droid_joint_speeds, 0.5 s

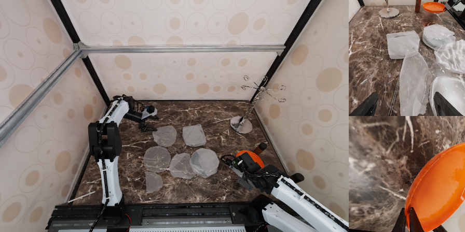R joints 28 48 30 -60 26 -24, 157 -302 71, 36 -28 -89, 68 -58 45, 4. L joints 0 129 111 -78 60 97, 418 156 149, -5 -86 -50, -100 6 0, 80. Camera -58 62 795, 64 -1 -77, -1 -100 1

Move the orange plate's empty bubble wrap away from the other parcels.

[0.01, 0.01, 0.00, 0.00, 0.00, 0.02, 1.00, 0.00, 0.00, 0.00, 0.00, 0.00, 0.00, 0.19]
